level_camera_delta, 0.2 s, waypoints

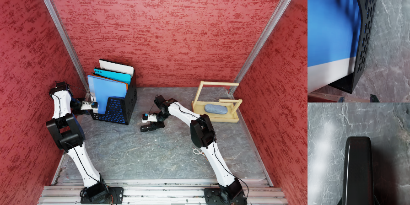R 0 872 494, -54 82 -20, -20 11 97, 24. L -394 764 544, 26 93 26, 0 26 -96, 28. Camera 895, 1 78 63, 100 -2 0

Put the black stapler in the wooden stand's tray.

R503461505501505502476 L500500500500500500499
